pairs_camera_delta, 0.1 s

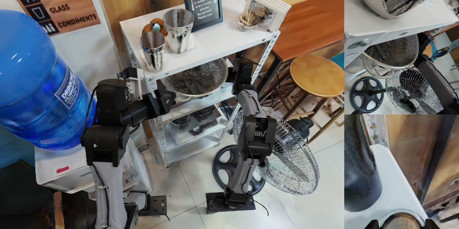R 307 -231 991, 3 -57 82, 100 1 -3, 47. L -29 -47 585, 62 -38 69, 68 -17 -71, 81. Camera 458, -2 -50 -87

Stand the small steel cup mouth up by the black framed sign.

R: position x=+0 y=+0 z=-22 rotation rx=+2.6 ry=+0.1 rz=+0.9 grip=-3 | L: position x=+0 y=+0 z=+0 grip=+11
